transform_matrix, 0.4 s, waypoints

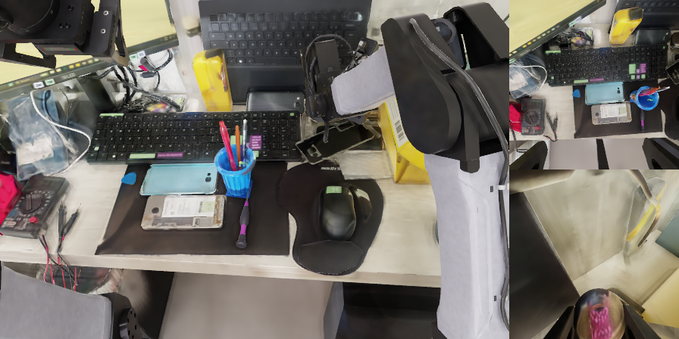R 530 -146 50, 72 -52 -46, -58 -82 1, 45. L 278 252 303, 47 -1 -88, 0 -100 2, 92. Camera -80 1 530, 64 10 -77, 9 -99 -5
right matrix: 0.382 -0.579 0.721 0.530 -0.260 -0.815 -0.517 -0.146 0.887 0.010 -0.462 0.050; gripper: 0.045
left matrix: 0.882 0.004 0.471 0.278 0.011 -1.000 -0.013 0.252 0.471 0.016 -0.882 0.303; gripper: 0.092

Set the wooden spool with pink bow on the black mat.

right matrix: 0.387 -0.512 0.767 0.484 -0.247 -0.859 -0.449 -0.108 0.888 -0.016 -0.459 0.128; gripper: 0.040
